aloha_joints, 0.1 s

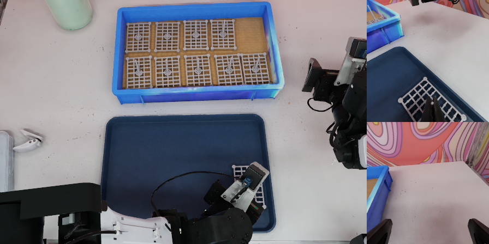R joints 2 98 26 54 8 4, 418 -313 103, 95 -11 -30, -12 -99 -3, 96. L joints -81 111 42 38 -35 -18, 161 -116 53, 67 -60 -44, -68 -73 -2, 3. Camera -2 1 725, 41 3 -91, 1 -100 -3
[-1.416, 1.944, 0.739, 0.660, -0.608, -0.310, 0.03, 0.042, 1.709, 0.450, 0.944, 0.139, 0.064, 1.00]

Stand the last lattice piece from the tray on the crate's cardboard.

[-1.355, 1.769, 0.812, 0.439, -0.558, -0.276, 0.00, 0.042, 1.709, 0.450, 0.944, 0.139, 0.064, 1.00]
